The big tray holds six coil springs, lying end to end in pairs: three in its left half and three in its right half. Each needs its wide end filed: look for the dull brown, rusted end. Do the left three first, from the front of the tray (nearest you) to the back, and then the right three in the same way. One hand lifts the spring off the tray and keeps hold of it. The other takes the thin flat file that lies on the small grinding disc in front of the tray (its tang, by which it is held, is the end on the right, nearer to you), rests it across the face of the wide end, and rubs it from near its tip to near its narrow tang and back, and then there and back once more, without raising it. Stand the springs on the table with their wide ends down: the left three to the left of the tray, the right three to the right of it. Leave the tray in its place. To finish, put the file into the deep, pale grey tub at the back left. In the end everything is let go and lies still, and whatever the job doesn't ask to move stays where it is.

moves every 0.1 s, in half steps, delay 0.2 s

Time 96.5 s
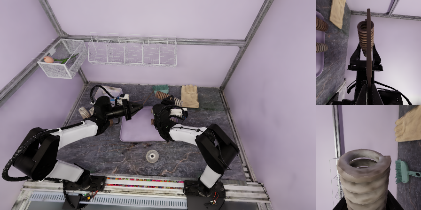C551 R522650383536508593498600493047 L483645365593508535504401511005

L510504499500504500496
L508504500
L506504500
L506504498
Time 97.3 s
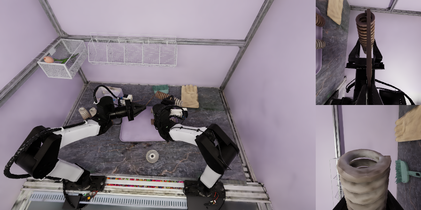C551 R522650383536508593498600493047 L486645363594508532504401511005

L508504496
L510504493
L511506491
L500500500500500500496
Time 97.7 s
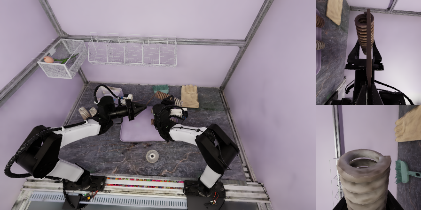C551 R523650383536508593498600493047 L487645364594508533504401511005

L500500500
hold
hold
L495506488
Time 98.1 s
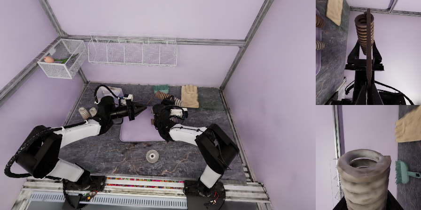C551 R523650383537508593498600493047 L487645364594508533504401511005

L493512478498502500496
L493512478
L495510478
L502504494
L508502505
L515502521500502500496
L524504535
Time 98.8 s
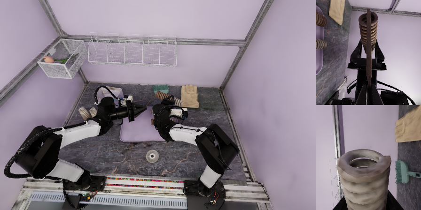C551 R523651383537508593498600493047 L487646363594509533505401512005

L529504544
L529508544498502500496
L529510546
L529510546
